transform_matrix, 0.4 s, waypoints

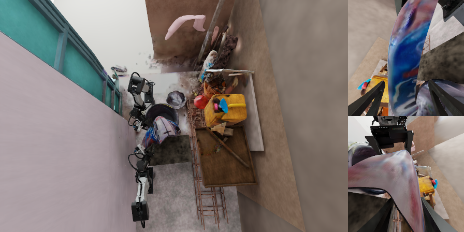R 55 -109 476, 39 91 -13, 42 -5 91, 52. L 42 27 452, 66 -75 -9, -41 -25 -87, 86. Camera 225 -166 1711, 1 23 -97, 100 -3 0
right matrix: -0.820 0.421 0.388 0.055 0.406 -0.049 0.912 -0.109 0.403 0.906 -0.131 0.476; gripper: 0.052
left matrix: -0.630 -0.413 0.658 0.042 -0.614 -0.253 -0.747 0.027 0.475 -0.875 -0.094 0.452; gripper: 0.086

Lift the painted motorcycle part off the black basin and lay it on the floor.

right matrix: -0.834 0.414 0.364 0.052 0.371 -0.067 0.926 -0.102 0.408 0.908 -0.098 0.492; gripper: 0.018
left matrix: -0.640 -0.425 0.640 0.041 -0.587 -0.267 -0.764 0.015 0.496 -0.865 -0.079 0.458; gripper: 0.052
